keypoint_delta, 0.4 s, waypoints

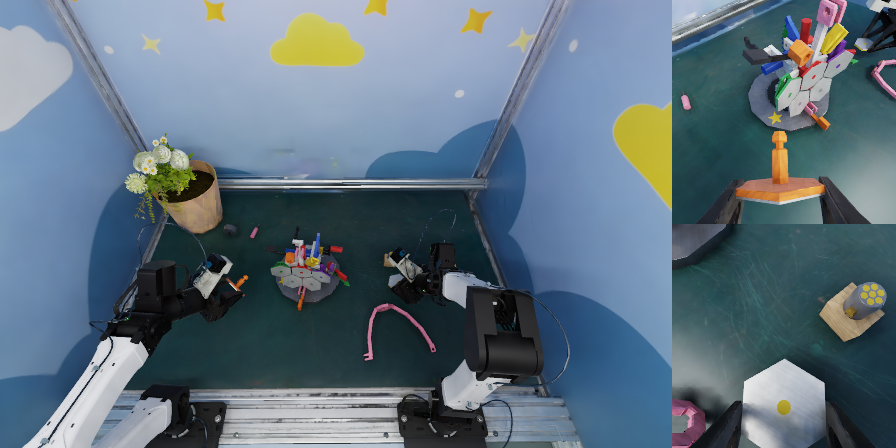R 195 844 464, -43 79 43, 72 1 70, 54. L -252 705 376, 57 55 60, 73 0 -69, 53. Camera 889, 0 77 63, 100 0 0

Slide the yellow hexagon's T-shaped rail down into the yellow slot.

R460455499581528522507509474 L500500500470500528531499471
